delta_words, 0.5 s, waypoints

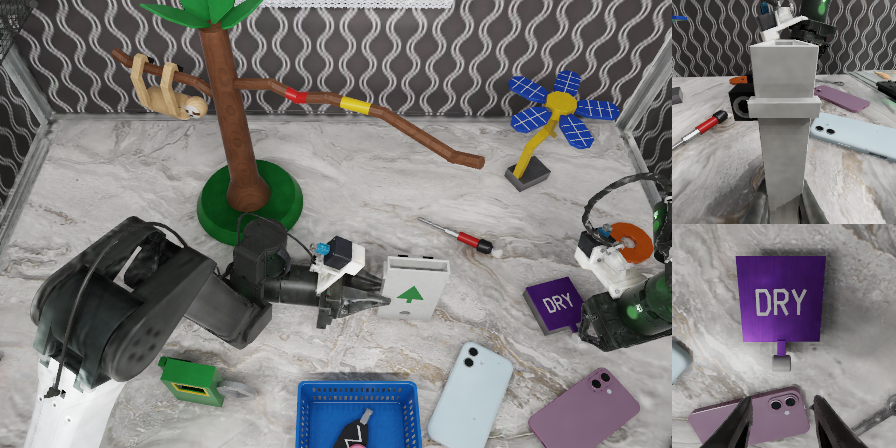R 361 638 273, -5 98 17, 96 0 27, 45. L 71 654 334, 99 10 -6, -6 -1 -100, 20. Camera 714, 1 82 57, 100 -1 0

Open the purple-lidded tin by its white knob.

R right 0 tipaway 0 close 1 L left 3 down 5 near 5 cw 3 tipright 1 close 20
